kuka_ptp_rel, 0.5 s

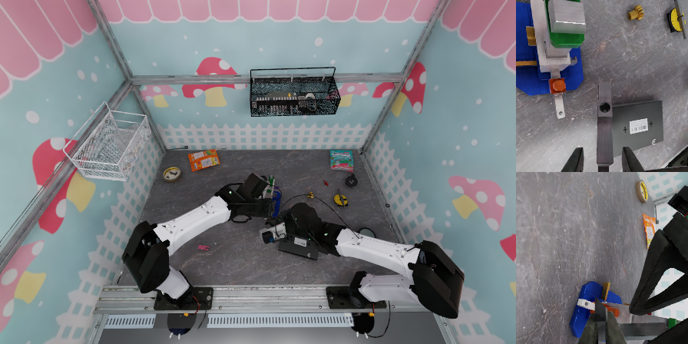R joints 50 73 37 3 -4 -67, 232 -5 140, 47 69 -54, 64 16 76, 8. L joints -45 89 70 -36 9 -35, 268 1 158, 30 -51 -81, -30 -85 43, 31. Camera -125 46 876, 63 -1 -78, -1 -100 0

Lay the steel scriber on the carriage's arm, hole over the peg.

R: PTP_REL {A1 0.01, A2 0.08, A3 0.00, A4 -0.31, A5 -0.01, A6 0.02}
R: GRIP(21.4)
L: PTP_REL {A1 0.06, A2 -0.20, A3 -0.32, A4 0.35, A5 0.36, A6 0.16}
L: GRIP(0.0)
